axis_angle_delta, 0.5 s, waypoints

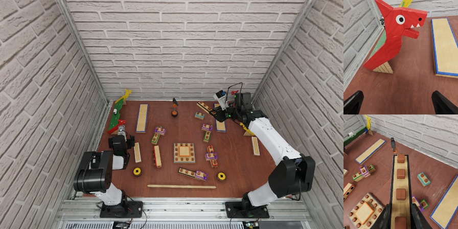R 426 -160 263, 60 55 -58, 61 -78 -11, 31. L 376 367 76, 86 28 -43, 21 -96 -20, 93. Camera -118 65 903, 63 0 -78, 0 -100 0

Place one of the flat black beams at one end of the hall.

right position: -3.8 -11.1 -4.1; rotation: 0.09 0.17 -0.98 13.8; gripper: 0.0
left position: 0.0 0.0 0.0
